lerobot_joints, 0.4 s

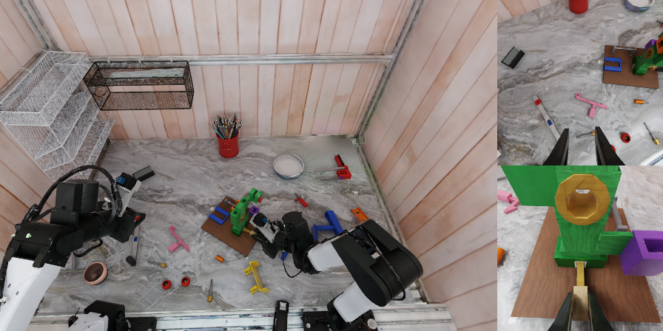R joints 29 88 18 40 -24 -18, 263 -85 32, 46 73 -51, 85 -53 1, 14. L joints -11 48 62 -59 11 12, 230 231 241, 60 -31 -74, -46 -89 0, 24. Camera -115 -55 858, 63 -1 -77, -3 -100 -1
{"right_j1.pos": 28.9, "right_j2.pos": 88.1, "right_j3.pos": 18.4, "right_j4.pos": 39.6, "right_j5.pos": -23.9, "right_j6.pos": -17.9, "right_grip.pos": 13, "left_j1.pos": -10.7, "left_j2.pos": 48.4, "left_j3.pos": 62.1, "left_j4.pos": -59.3, "left_j5.pos": 11.1, "left_j6.pos": 11.8, "left_grip.pos": 22}

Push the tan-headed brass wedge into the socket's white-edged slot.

{"right_j1.pos": 29.7, "right_j2.pos": 87.0, "right_j3.pos": 16.9, "right_j4.pos": 41.6, "right_j5.pos": -22.0, "right_j6.pos": -15.8, "right_grip.pos": 0, "left_j1.pos": -10.7, "left_j2.pos": 48.4, "left_j3.pos": 62.1, "left_j4.pos": -59.3, "left_j5.pos": 11.1, "left_j6.pos": 11.8, "left_grip.pos": 22}
